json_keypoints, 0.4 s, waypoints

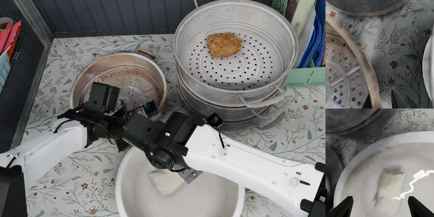R 250 29 129, 36 -8 -93, -72 -65 -22, 81. L 331 153 61, 30 -45 -84, -89 -44 -8, 25. Camera 3 1 793, 48 11 -87, 6 -99 -10
{"right": {"points": [206.9, 38.4, 241.1, 286.0, 61.4, 140.5, 213.2, -4.3, 118.4]}, "left": {"points": [295.9, 207.1, 161.8, 311.2, 143.4, 58.8, 351.6, 163.4, 62.3]}}

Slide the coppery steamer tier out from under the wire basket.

{"right": {"points": [229.0, 7.1, 338.6, 309.3, 52.1, 244.5, 261.3, -42.2, 220.9]}, "left": {"points": [294.9, 212.6, 186.0, 311.8, 150.1, 82.3, 353.0, 170.9, 86.8]}}
